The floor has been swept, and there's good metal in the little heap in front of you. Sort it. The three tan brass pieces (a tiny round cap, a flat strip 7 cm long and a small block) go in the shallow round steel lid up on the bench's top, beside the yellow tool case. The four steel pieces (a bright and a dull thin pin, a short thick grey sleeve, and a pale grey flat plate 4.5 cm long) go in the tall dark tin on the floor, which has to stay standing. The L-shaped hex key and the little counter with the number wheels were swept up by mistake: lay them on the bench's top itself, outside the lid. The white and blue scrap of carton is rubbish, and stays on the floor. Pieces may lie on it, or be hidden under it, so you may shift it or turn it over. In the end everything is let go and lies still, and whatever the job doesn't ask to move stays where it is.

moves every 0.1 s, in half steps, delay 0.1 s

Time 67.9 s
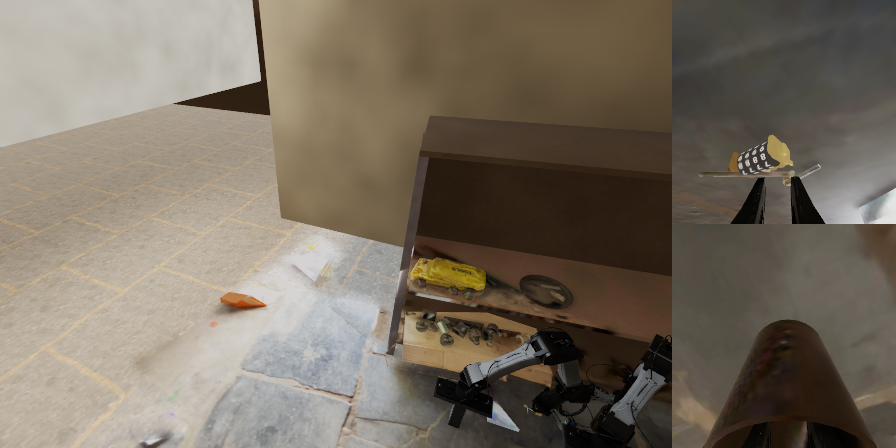C532 R769838430498600499569502573026 L709853449488597522418503443019

L472522497499502511500
L472522497499502511500
L472522497499502511500
L472522497499502511500
L474520498499502509500
L476518498501502508500
L474518498501502508500
L474518498501502508500
L474518498499500509500
L474518498499502509500
L476518498501502508500
L474518498501502508500
L474518498501502508500
L474518498499502509500
L474518498499500509500
L474518498501502508500
L487504498501502508500
L498488501501502508500
L496490501500500506500
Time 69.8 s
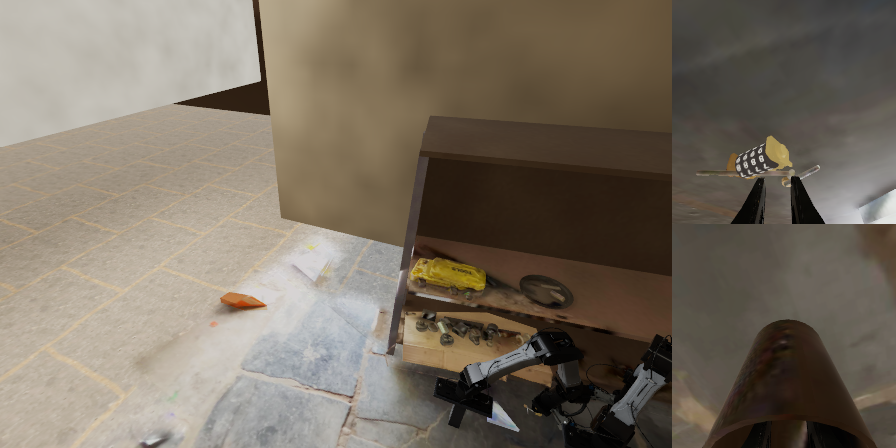C532 R769838430498600499569501573026 L708853449487597522418502443019

L496492499
L504490501
L498492501
L494494500
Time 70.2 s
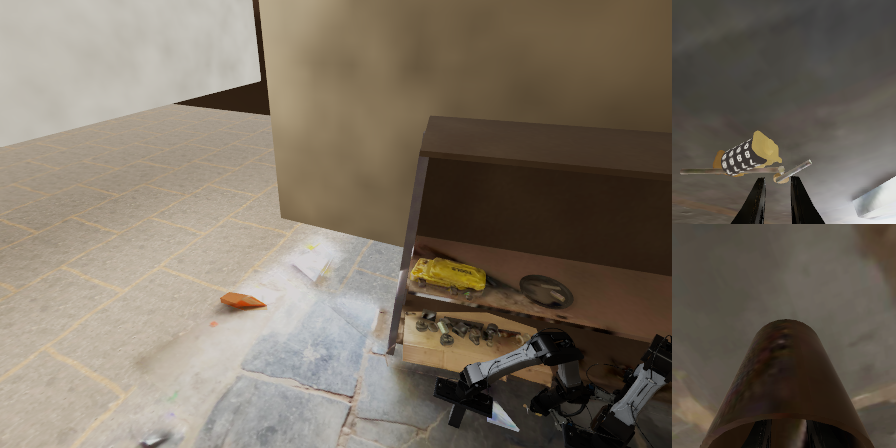C532 R769838431499600500569501573026 L706853449483596522418499443019

L494492500
L504488501
L511486501
L515484499
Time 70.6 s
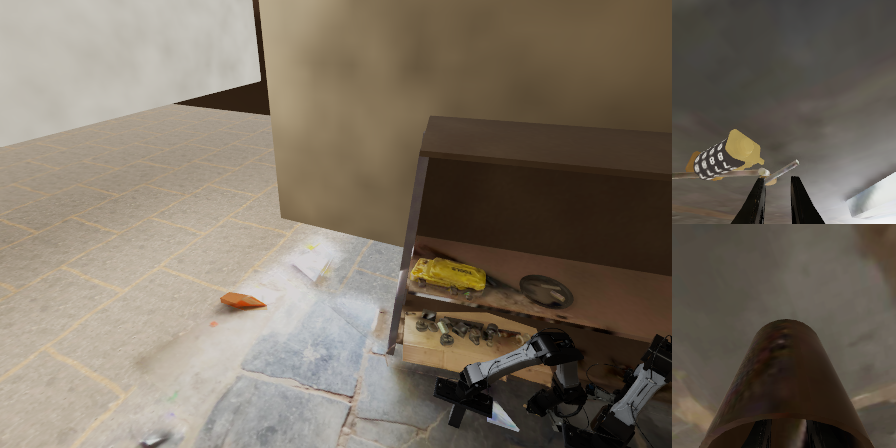C532 R769838431499600500569501573026 L703854449481596522418497443019

L515484499
L515484499
L513484500
L515484499
L515484499
L515484499
L515484501
L515484499
L515484499
L515484499
L515484499
L515484499
L515484501
L513486500
L511490501
L506494500
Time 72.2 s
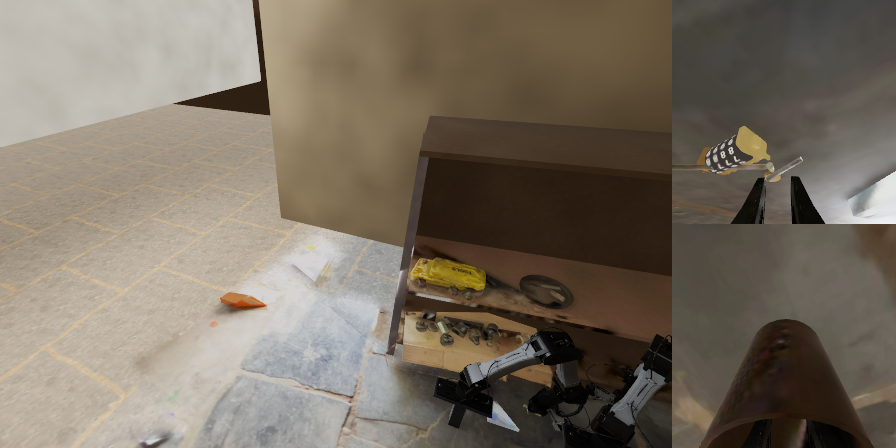C532 R769838431499600500569501573026 L704853449483596522418499443019

L504494501
L506494500
L506494500
L506494500
L506494500
L506494500
L506498500
L508502497
L506506498
L506510498
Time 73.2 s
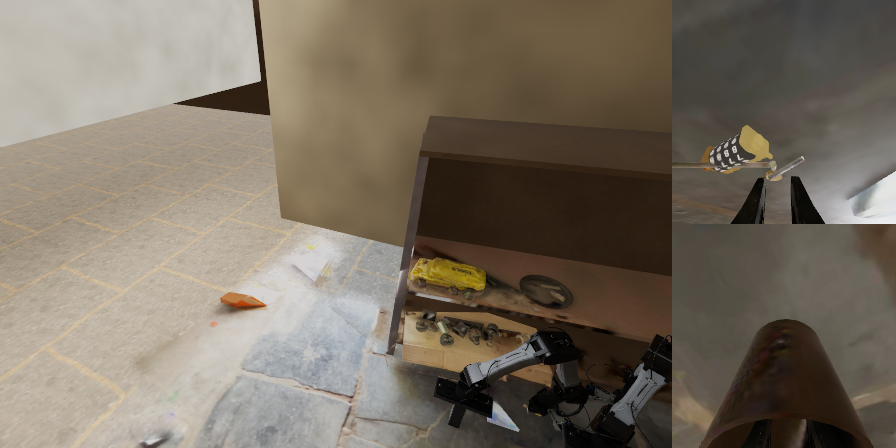C532 R769838431499600500569501573026 L705853449484596522418499443019

L506514498
L502516499
L499518498
L497520499
